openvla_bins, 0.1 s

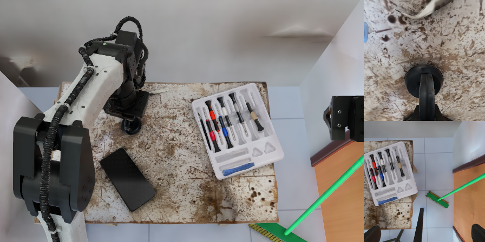R 297 -9 548, -1 -8 100, 100 0 1, 94. L -133 -12 817, -1 43 90, 97 22 -9, 12. Camera 814, 0 -38 -93

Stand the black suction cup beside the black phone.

128 128 128 128 128 128 255 128 129 130 127 128 127 0
